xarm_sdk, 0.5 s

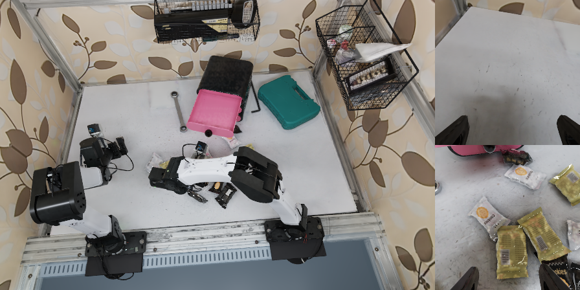R 231 1 87, 64 -33 -69, -47 -88 -1, 58. L 373 357 70, 85 6 -52, 14 -98 11, 90. Camera -193 -37 969, 50 -3 -87, -8 -100 -1
right.set_servo_cartesian([231.0, 1.4, 87.2, -178.9, -46.0, -29.0])
right.set_gripper_position(547)
left.set_servo_cartesian([372.8, 357.0, 69.8, 168.2, -58.1, 18.1])
left.set_gripper_position(850)

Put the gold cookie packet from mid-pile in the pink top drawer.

right.set_servo_cartesian([225.6, 0.0, 77.5, -181.6, -45.2, -27.1])
right.set_gripper_position(553)
left.set_servo_cartesian([372.9, 357.0, 69.9, 168.2, -58.1, 18.1])
